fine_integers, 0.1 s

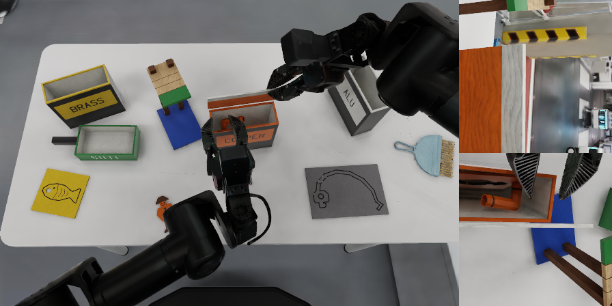R 540 -87 217, 14 53 -84, 95 16 26, 4. L 495 24 162, 95 17 -26, 18 -98 0, 36. Camera 145 8 848, 37 -1 -93, 0 -100 1
53975,-8703,21717,-17404,-22052,-7681,408,49468,2390,16209,-23999,-2123,-18429,3637

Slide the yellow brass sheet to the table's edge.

53950,-8696,21710,-17387,-22068,-7694,0,48055,3623,18023,-24434,-1632,-17725,5482
